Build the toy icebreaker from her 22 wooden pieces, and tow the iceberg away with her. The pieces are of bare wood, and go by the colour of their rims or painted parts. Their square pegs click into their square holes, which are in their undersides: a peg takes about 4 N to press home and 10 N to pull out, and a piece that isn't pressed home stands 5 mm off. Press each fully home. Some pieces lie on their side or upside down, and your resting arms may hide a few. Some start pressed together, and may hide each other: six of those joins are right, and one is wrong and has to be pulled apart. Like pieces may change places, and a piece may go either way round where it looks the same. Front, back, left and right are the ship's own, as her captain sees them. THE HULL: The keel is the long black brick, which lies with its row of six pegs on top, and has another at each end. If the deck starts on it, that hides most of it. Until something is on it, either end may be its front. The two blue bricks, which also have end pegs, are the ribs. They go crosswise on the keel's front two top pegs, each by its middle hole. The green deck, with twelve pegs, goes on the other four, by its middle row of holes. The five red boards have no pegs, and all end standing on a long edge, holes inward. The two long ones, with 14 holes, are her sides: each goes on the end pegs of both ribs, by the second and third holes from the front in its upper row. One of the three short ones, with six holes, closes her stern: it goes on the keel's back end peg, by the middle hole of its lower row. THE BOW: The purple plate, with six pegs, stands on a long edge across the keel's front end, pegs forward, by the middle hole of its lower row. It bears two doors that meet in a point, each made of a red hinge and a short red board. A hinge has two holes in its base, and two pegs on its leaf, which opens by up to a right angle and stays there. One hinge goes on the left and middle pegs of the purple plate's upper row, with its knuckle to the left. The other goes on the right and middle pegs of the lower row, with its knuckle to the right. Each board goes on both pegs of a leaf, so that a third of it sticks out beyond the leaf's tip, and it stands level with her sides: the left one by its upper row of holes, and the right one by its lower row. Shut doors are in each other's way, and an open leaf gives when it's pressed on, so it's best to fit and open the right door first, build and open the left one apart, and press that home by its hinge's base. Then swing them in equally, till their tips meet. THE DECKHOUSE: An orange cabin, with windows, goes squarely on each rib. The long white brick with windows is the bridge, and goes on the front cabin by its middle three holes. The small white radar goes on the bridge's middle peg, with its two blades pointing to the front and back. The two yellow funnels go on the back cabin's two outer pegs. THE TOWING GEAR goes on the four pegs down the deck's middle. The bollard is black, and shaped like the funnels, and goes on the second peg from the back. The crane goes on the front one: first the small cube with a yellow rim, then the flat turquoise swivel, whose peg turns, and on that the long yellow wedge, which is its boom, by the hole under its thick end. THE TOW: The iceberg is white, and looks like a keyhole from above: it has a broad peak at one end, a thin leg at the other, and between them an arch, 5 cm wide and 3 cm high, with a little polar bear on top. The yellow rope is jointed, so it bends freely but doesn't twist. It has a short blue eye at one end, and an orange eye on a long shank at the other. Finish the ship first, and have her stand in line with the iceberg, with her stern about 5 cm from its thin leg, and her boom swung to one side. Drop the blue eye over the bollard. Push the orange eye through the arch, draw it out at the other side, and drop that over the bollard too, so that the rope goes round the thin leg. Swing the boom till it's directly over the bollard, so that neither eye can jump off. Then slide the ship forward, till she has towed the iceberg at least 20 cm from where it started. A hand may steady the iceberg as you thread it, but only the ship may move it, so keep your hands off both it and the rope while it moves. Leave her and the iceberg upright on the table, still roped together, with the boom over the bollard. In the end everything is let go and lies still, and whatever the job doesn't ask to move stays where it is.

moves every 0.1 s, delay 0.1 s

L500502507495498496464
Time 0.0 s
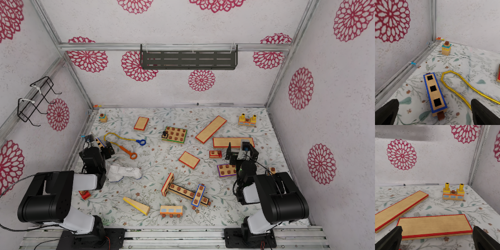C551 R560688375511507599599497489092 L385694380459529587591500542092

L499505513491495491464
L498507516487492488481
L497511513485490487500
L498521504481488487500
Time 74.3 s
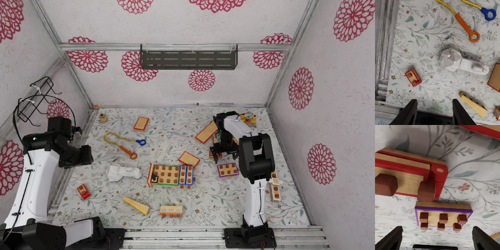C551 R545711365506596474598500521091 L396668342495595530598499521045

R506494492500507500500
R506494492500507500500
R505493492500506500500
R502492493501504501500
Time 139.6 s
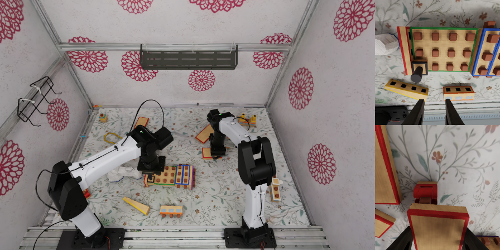C551 R531708374495600498502498400063 L464688338501600501600499495028

R509501501501502496490
R509501501501502496490
R509501500501501496490
R507500500501501497490
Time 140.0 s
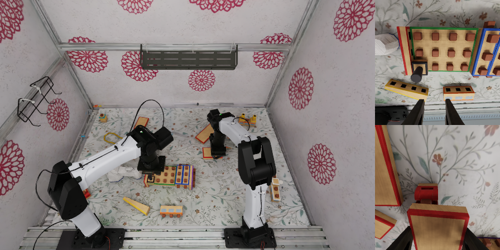C551 R533708374497600499501499400063 L464688338501600501600499495028

R504500499
R503499498
R501499498
R499497500
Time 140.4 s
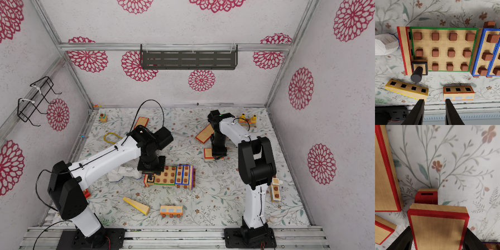C551 R534709374500600498500498400063 L464688338501600501600499495028

R499496502
R499496502
R499496502
R498496501
R499496501
R499496501
R498501500505499501490
R497505499508498501490
R498514493505499500490
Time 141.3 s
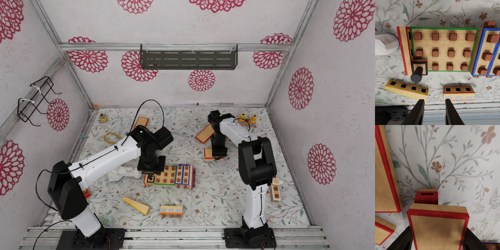C551 R534709373499600501500501400063 L464688338501600501600499495028

R501521492500499499490
R501528489494499497490
R502534484490499496490
R502534484490499496490
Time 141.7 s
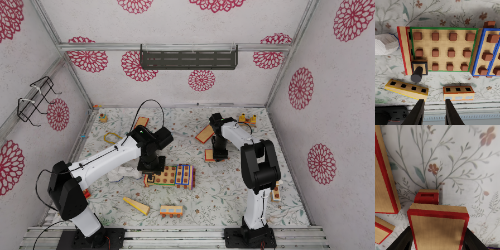C551 R535710372499600503500503400063 L464688338501600501600499495028

R502534484490499497490
R502534484490499497490
R501527489493499498490
R499520495496499499490
R498512500500499500490
R496504506503499500490
R496504506
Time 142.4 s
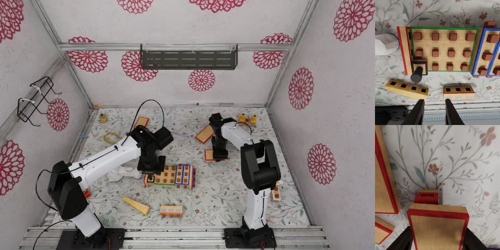C551 R535710372499600504500504400063 L464688338501600501600499495028

R496505506
R496505505
R496505505
R496505505
R496505505
R497505504
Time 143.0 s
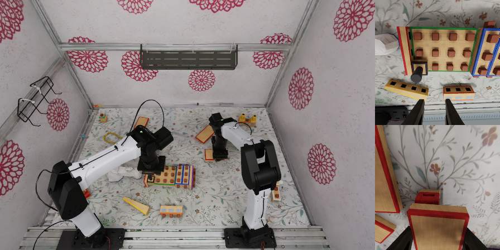C551 R535710373499600505500505400063 L464688338501600501600499495028

R497506503
R499506498
R500506496
R501505495
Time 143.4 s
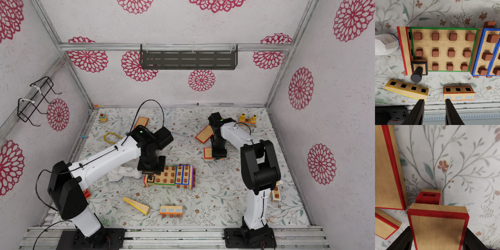C551 R534710375499600509501509400063 L464688338501600501600499495028

R501505495
R501505495
R501505496
R501504497
R501504497
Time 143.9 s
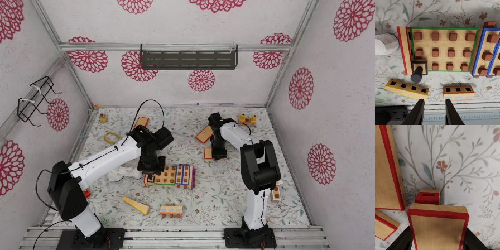C551 R534710374499600508501508400063 L464688338501600501600499495028

R501504497
R501503497
R501503497
R501503497
R501503497
R501503497
R501502498
R501502498
R501501498
R501501498
R501501498
R501500498
R501500498
R501500498
R500500498
R500500498
R502510491495500499490
R504520484492499497490
R506530476487499496490
R508540469483499495490
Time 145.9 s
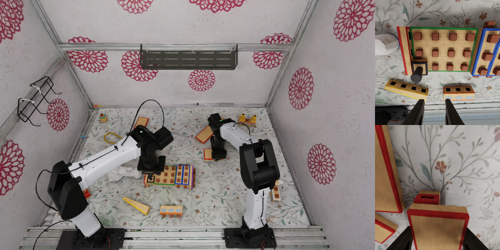C551 R534711374499600507501507400063 L464688338501600501600499495028

R508539470483499495490
R507537471484499495490
R507534472485500496490
R505524480490500497490
R503515488494500498490
R501506496498499499490
R499497503503499500490
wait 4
R500485501 L497500503496495496540
R499470501501499500490 L494500505493489492540
R492465505503493503490 L492499508490484488525
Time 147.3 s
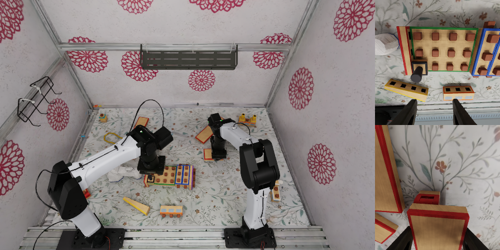C551 R534711374499600506501506400063 L463688339503600500600497497056

R484462513508487506490 L492498508488482485505
R476466522515482509490 L495496506488482483500
R472470526518479511490 L497495505488482482500
R468471529521477512490 L498492505489482481500
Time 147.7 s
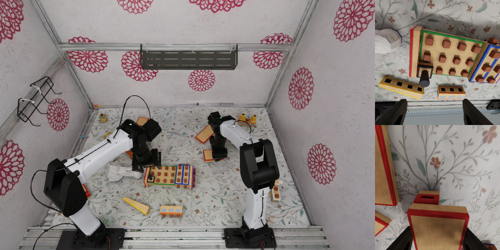C551 R532708372497600501510501401063 L459688343514599492598487516071

R466470532524476513490 L499489505489482481500
R465468532525475513490 L498486507490482480500
R464465533527475513490 L498484508491482479500
R463460534528475513490 L497482508491482479500
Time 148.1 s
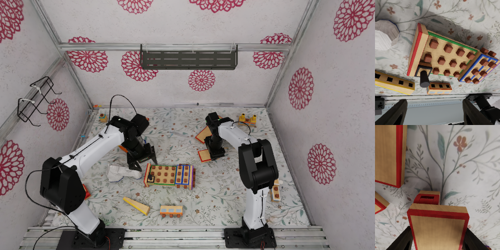C551 R526710374489599505530508405063 L455687346531594487590475537071

R463458534529475513490 L497481508492482478500
R463454534531475514490 L497478509493483478500
R463452533531475514490 L496477510494483477500
R463450532532475513490 L495475512494483477500
